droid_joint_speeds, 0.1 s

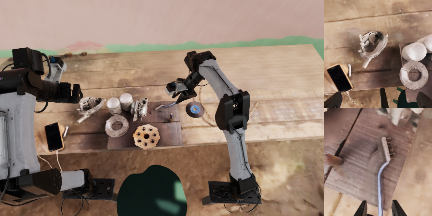R joints 20 137 132 -88 -35 -99, 389 -61 135, -25 52 -82, 89 46 2, 33. L joints 13 77 97 -83 7 12, 280 351 312, 46 -2 -89, -2 -100 1, 95. Camera -92 -4 872, 50 1 -86, 2 -100 0

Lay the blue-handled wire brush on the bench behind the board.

[0.05, 0.20, 0.17, -0.14, 0.02, 0.06, 0.66, 0.00, 0.00, 0.00, 0.00, 0.00, 0.00, 0.00]
